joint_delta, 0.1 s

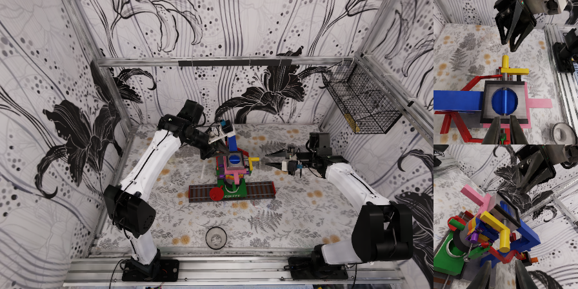R joints 2 83 59 -20 -76 -91, 316 -135 269, 15 97 -18, 69 2 72, 28. L joints -23 102 110 -68 46 47, 318 26 317, 3 -78 -62, -100 -6 3, 12. Camera -129 58 897, 64 0 -77, -1 -100 -1

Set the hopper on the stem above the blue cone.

R496481477479507499541 L500500500500500500501
